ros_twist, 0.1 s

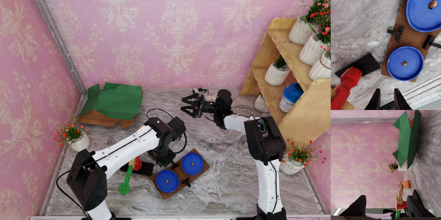R 481 -16 183, 15 99 -1, -2 0 -100, 61. L 218 90 134, 3 2 -100, -65 -76 -3, 21. Camera -117 69 891, 62 0 -78, 0 -100 0

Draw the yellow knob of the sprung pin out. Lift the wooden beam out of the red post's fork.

right_twist: {linear: {x: -0.018, y: 0.017, z: -0.009}, angular: {x: -0.01, y: 0.00, z: 0.06}}
right_gripper: {position: 0.061}
left_twist: {linear: {x: 0.013, y: 0.043, z: 0.058}, angular: {x: -0.14, y: 0.09, z: 0.71}}
left_gripper: {position: 0.021}
